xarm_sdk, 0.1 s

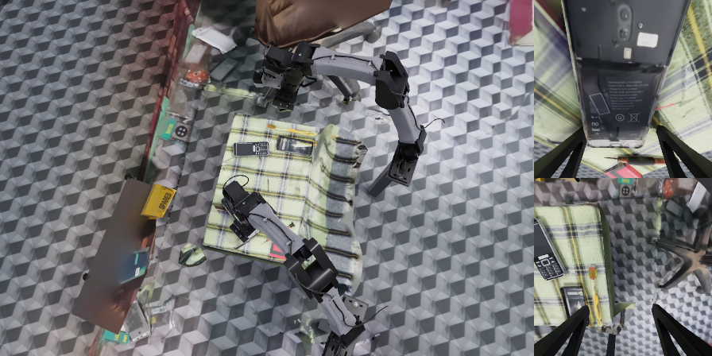R 458 -292 105, 19 3 -98, 17 -99 0, 86. L 385 116 14, 0 -3 -100, -41 -91 3, 92. Camera 249 327 1296, 12 -27 -95, -92 -40 0
right.set_servo_cartesian([458.1, -292.2, 104.9, -179.9, -11.1, 9.5])
right.set_gripper_position(794)
left.set_servo_cartesian([385.4, 115.6, 14.2, 178.5, -0.7, -24.4])
left.set_gripper_position(847)

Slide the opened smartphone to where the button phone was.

right.set_servo_cartesian([457.4, -292.5, 102.0, -180.0, -10.8, 9.5])
right.set_gripper_position(796)
left.set_servo_cartesian([376.0, 88.9, 15.2, 176.7, -0.8, -12.9])
left.set_gripper_position(850)
